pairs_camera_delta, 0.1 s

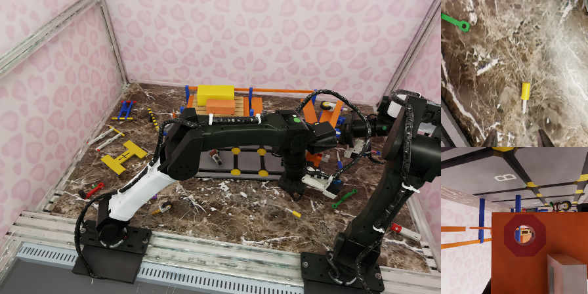R 325 -51 849, -77 3 63, -45 67 -59, 31. L 220 130 762, 25 74 63, -51 65 -56, 34. Camera 746, 0 -67 -74

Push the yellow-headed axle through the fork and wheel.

R: position x=+0 y=+0 z=+0 rotation rx=+0.0 ry=+0.0 rz=+0.0 grip=-31 | L: position x=+2 y=+22 z=+11 rotation rx=-0.5 ry=-0.1 rz=+2.8 grip=-1
